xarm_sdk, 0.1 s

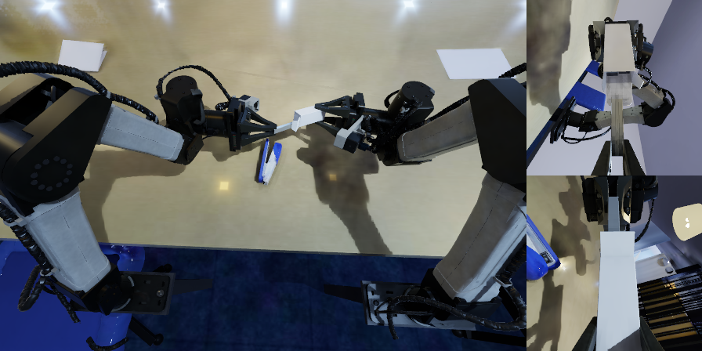R 398 -113 125, 18 98 -1, 34 -5 94, 31. L 333 -2 150, -9 -100 -1, 32 -4 95, 10. Camera 38 -5 556, 41 4 -91, 4 -100 -2
right.set_servo_cartesian([397.8, -112.8, 125.1, 90.6, -20.0, 169.4])
right.set_gripper_position(282)
left.set_servo_cartesian([332.8, -1.8, 149.9, 90.8, 19.0, -4.8])
left.set_gripper_position(94)

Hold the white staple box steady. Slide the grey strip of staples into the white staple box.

right.set_servo_cartesian([396.4, -110.9, 125.1, 90.6, -20.0, 169.0])
right.set_gripper_position(217)
left.set_gripper_position(31)
